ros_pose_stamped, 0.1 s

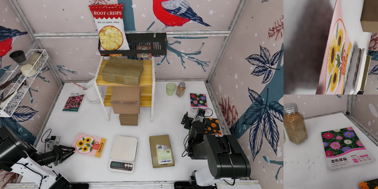R 350 -360 121, 93 -30 -22, -32 -95 -5, 92. L 190 328 38, 47 -75 -46, 21 -41 89, 25. Camera -128 -56 876, 65 0 -76, -1 -100 -1
right_pose: {position: {x: 0.3502, y: -0.3598, z: 0.1212}, orientation: {x: 0.767, y: -0.144, z: 0.620, w: 0.082}}
right_gripper: {position: 0.0918}
left_pose: {position: {x: 0.1901, y: 0.3280, z: 0.0377}, orientation: {x: 0.825, y: 0.219, z: 0.153, w: 0.499}}
left_gripper: {position: 0.0254}

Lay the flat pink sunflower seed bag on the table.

right_pose: {position: {x: 0.3502, y: -0.3599, z: 0.1212}, orientation: {x: 0.767, y: -0.144, z: 0.620, w: 0.082}}
left_pose: {position: {x: 0.1699, y: 0.3291, z: 0.0328}, orientation: {x: 0.850, y: 0.217, z: 0.106, w: 0.468}}
left_gripper: {position: 0.0262}
